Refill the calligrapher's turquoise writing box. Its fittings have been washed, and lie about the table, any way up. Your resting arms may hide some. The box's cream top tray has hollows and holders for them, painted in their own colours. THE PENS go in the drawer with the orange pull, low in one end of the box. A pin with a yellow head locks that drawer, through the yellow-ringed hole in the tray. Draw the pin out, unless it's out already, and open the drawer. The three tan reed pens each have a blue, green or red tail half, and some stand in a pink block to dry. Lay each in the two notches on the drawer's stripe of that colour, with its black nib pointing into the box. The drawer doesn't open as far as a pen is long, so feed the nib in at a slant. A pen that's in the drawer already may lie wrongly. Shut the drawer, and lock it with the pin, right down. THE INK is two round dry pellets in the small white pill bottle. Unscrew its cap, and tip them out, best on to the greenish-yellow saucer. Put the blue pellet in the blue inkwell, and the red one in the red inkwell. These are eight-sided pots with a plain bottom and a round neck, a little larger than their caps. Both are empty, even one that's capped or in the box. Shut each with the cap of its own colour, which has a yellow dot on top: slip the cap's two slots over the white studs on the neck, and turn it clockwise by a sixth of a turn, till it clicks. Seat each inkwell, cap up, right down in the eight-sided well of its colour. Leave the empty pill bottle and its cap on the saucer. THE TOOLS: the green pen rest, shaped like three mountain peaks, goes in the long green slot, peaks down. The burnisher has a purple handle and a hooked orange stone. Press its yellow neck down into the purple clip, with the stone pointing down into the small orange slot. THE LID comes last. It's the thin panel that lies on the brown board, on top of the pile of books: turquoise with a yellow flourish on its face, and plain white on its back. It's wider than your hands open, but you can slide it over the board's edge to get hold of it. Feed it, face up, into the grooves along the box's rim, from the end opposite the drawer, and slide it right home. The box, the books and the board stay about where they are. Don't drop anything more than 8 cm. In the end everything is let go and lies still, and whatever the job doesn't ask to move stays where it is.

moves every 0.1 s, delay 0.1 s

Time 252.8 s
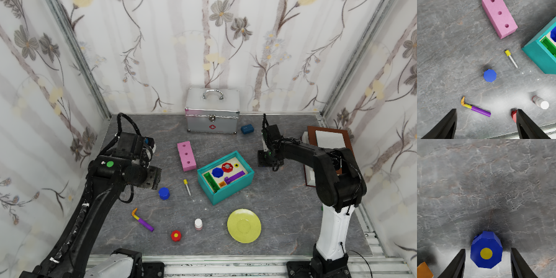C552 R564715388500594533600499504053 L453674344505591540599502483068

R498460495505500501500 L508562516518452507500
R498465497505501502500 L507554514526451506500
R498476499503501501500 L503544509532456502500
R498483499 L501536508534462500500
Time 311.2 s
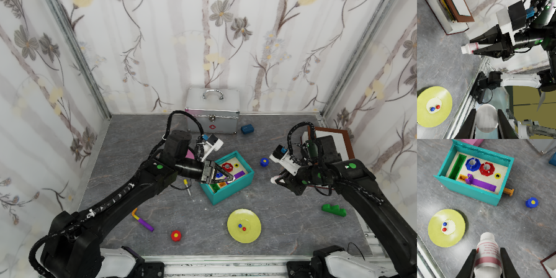C552 R564665345462582542573500568028 L523654331594530486516422439025

R551471489493538497490 L542544490557522501490
R538483486494529497490 L531557501560518504490
R523495487494517498490 L520567509562517508490
R513501490495510498490 L513573510562518512490
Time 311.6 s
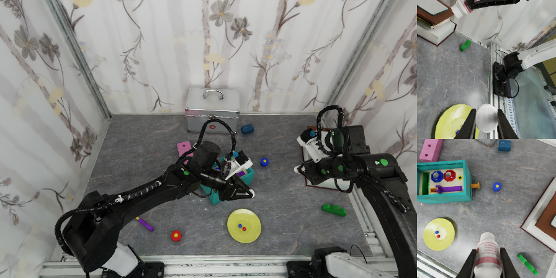C552 R576655344478585548591501540028 L536671329589544486500471404025

R508502494497505498490 L506578507559521515490
R505501496499503498490 L501580504556523517490
R504500497 L497575502547521516490
R504500498 L496570501538519514490
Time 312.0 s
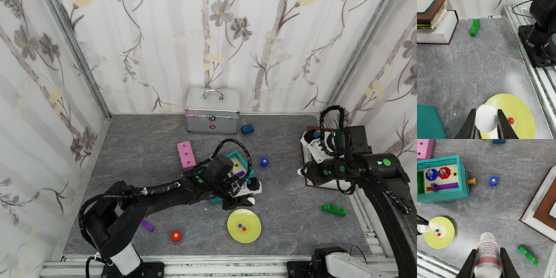C552 R577656343480586547593501538028 L537693330578563496481517403025

R503500498 L496559500526513509490
R502499498 L497551499517509505490
L498536497510506502490
L500525495506504500490
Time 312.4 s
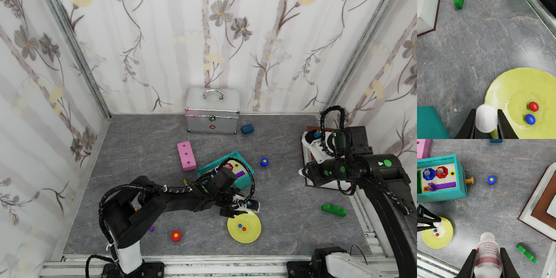C552 R578656343481586548593500537028 L536707332573568500472530409025

L501513494504504500490
L500509493502503500490
L498509491500503501490
L497510490
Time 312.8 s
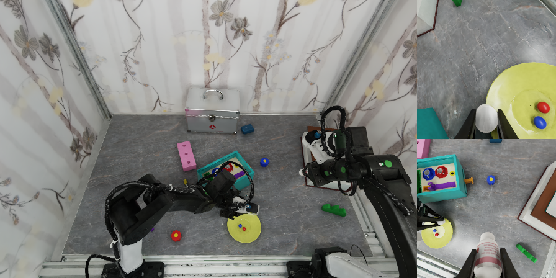C552 R578656343481586548593500537028 L537708333575567502472535411025

L497511490499502502490
L496511490499502502490
L497510491498502502490
L498507494
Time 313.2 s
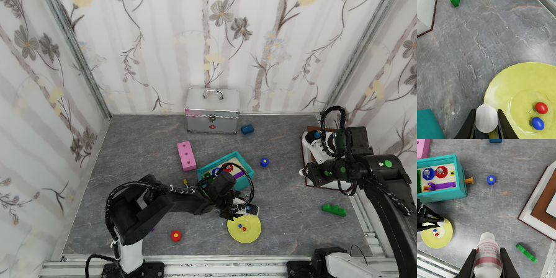C552 R578656343481586548593500537028 L536710331574567501470534411025

L499503497
L500500498
L500500498
hold
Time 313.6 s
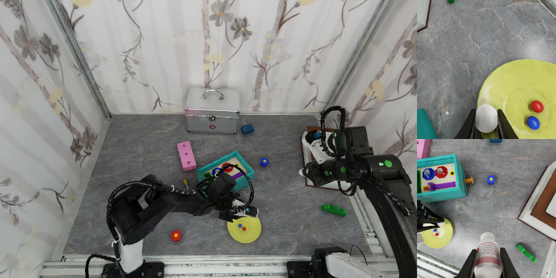C552 R578656343481586548593500537028 L536711330573568500470534411025

hold
L501502498
L502505498
L503507497
L503506498
L503506499
L504506501
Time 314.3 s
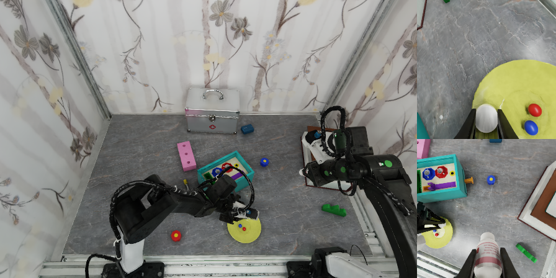C552 R578656343481586548593500537028 L537713329573568499468533411025

L504505502
L503503501
L502500502
L501501502
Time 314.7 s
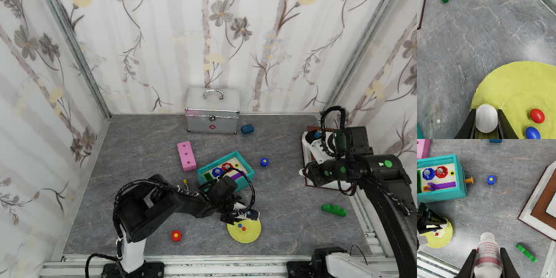C552 R578656343481586548593500537028 L538714329574568499468534411025

L500501502
L500500502
L500500502
L500500502
L500500502
L500500502
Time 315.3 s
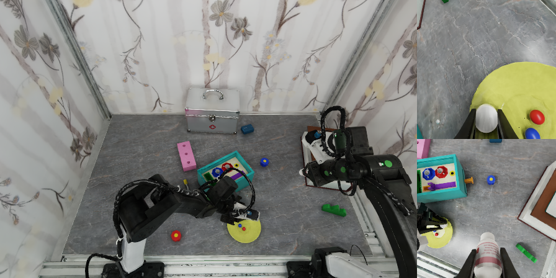C552 R578656343481586548593500537028 L538714329574568499469533411025

L500500502
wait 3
L500500502501499501514
L500500502501499501511
L500500502501500501510
